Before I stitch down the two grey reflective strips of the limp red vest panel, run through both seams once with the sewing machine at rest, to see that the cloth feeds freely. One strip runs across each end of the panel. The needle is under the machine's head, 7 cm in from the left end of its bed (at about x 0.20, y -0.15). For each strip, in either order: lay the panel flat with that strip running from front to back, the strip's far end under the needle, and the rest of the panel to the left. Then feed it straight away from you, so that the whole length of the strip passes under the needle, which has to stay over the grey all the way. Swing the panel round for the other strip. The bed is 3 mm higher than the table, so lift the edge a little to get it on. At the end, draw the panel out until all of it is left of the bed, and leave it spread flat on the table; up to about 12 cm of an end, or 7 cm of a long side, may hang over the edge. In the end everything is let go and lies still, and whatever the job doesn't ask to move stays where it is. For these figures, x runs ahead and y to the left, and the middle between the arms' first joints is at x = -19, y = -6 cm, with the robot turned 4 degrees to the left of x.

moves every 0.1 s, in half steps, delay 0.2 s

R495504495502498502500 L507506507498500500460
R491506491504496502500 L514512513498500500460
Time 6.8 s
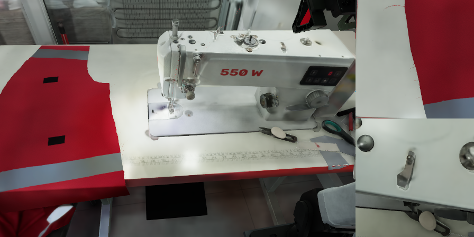C550 R568556356490587548598500520092 L394557325496589545599498513092

R482510480509490505500 L532528529494498499469
R472506469517486508500 L545540539492496499487
R473500473515488508500 L532534529494494499494
R466500472515486508500 L530536529492490499500
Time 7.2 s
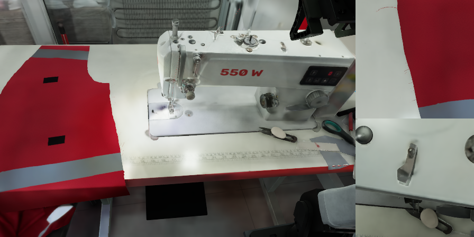C550 R567559355490587548598500521092 L398560328497590544599498511043

R463508472517482510500 L534536534492490501500
R460514466515480510500 L543542541492492499500
R457510463518480512500 L543548541490490499500
R456510465520478512500 L545546543490488499500
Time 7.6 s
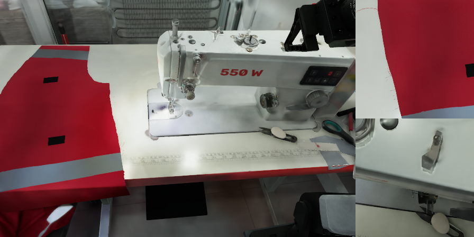C550 R564562350484583553597502526092 L405566334498592540599498511041

R458512465518480512500 L545542541492490499500
R456512465516478512500 L545544543492490501500
R456514465516478512500 L545544543492490501500
R458514467516480512500 L545544543492490501500
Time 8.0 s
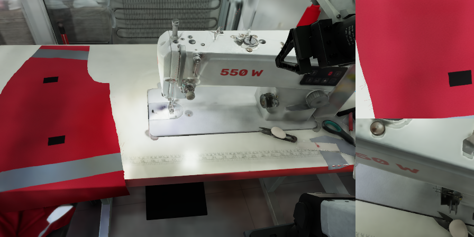C550 R559565344476578558594503534092 L413574342498594534599497512041

R458516469518480512500 L546542545492490501500
R458518471518480512500 L548536551494490501500
R461520472516480512500 L549526555498492500500
R463524476514480513500 L549524559500492500500
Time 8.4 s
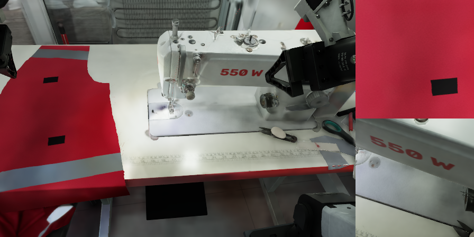C550 R553569340468571562590504543092 L421584347497597526599499514041

R461530480514480513500 L551524558500492500500
R464530482514480513500 L551524556500492500500
R464534484514480513500 L553526556500492500500
R464534486516480512500 L553526558500492498500
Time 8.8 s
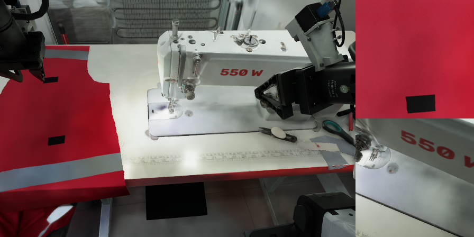C550 R548574337459564565586503551092 L430592355497598521599499516041

R464534486513478511500 L551526556500492498500
R464536486513478511500 L551532554498494498500
R464536488516478512500 L552538552496494498500
R466534486516478512500 L552538546496494498500
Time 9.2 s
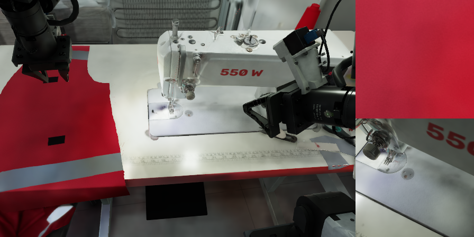C550 R544581336451557566582503557092 L438599363497598517598499518041

R466536484513478511500 L551544542496494498500
R464534484515478510500 L549546541496496498500
R466532486513478511500 L545544537496496496500
R475520489509484507500 L533530524
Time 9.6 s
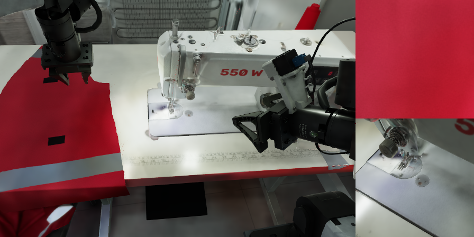C550 R540589335443549566577502564092 L445608370497599514598500520041

R479514488509486507500 L529522521498496496500
R479510490511486507500 L529516521
R481512490509486507500 L531520521500498498500
R481510490507488505500 L528522515
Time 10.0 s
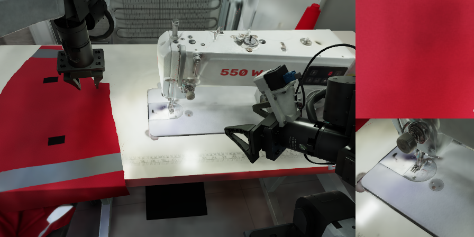C550 R537593335438544565573501569092 L449615374497599510598500521041

R483506490509488505500 L524518513498498498500
R485502492507490505500 L520512512
R487502493507490505500 L518508512
R487502493507490505500 L519508510
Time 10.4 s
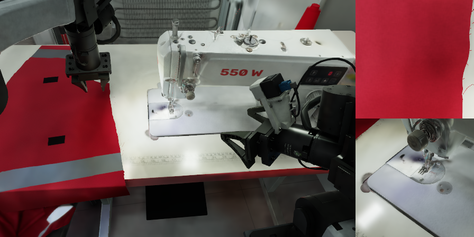C550 R535596334435541563570501571092 L452619376497600509598501522041

R487502493506492503500 L521510512500500498500
R487502493506492503500 L521512512
R489498495506494503500 L517508508
R494496497504496504500 L513502505
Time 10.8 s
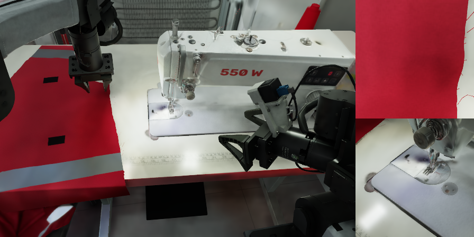C550 R534598334433540562568501573092 L453621377498600508598501522041

R494494497504496502500 L513496505
R494494497504496502500 L513496505
R494494497504496502500 L513498505
R496494498 L512498503
